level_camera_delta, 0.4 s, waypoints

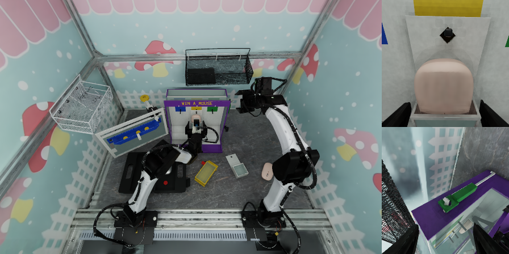R 246 572 627, -34 62 70, 10 77 -63, 66. L 29 741 616, 1 -1 100, 100 -1 -1, 84. Camera 881, 0 78 62, 100 1 0

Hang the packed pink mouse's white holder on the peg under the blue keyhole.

R500500500500500500501 L502505505498501501499
